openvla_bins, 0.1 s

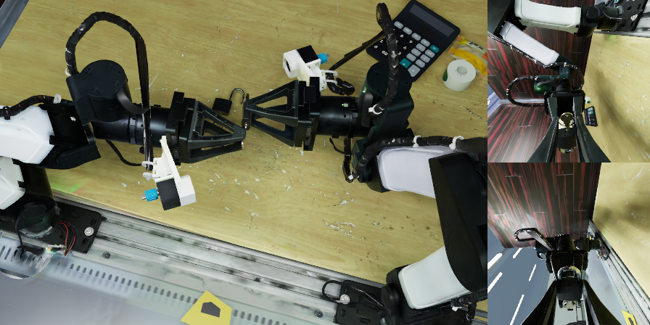R 15 -71 764, -100 -5 4, 1 46 89, 32. L -12 -34 743, 99 14 -3, -4 44 90, 20. Camera 854, 0 -44 -90

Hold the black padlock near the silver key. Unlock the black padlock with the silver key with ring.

128 128 128 128 128 128 0 128 128 129 128 128 128 0
